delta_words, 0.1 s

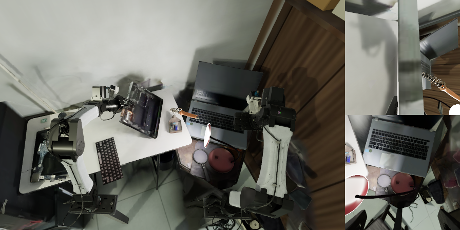R 315 647 410, -1 89 47, 100 3 -3, 95. L -225 817 644, 71 50 49, 59 -81 -3, 19. Camera 948, 1 82 57, 100 -1 0

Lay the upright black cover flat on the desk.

R right 0 open 1 L right 6 down 8 near 5 tipaway 1 cw 2 tipright 2 open 13
